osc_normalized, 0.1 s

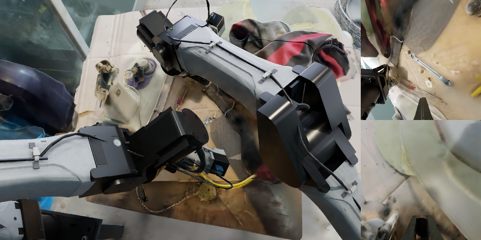R 442 35 14, 55 -27 -79, -45 -89 -1, 15. L 239 59 57, 61 -19 -77, -73 25 -64, 0. Camera 53 -3 559, 38 13 -92, 16 -98 -8

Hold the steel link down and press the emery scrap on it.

[-0.002, 0.016, 0.090, 0.025, -0.020, 0.017, 0.82, 0.000, 0.000, 0.000, 0.000, 0.000, 0.000, 1.00]
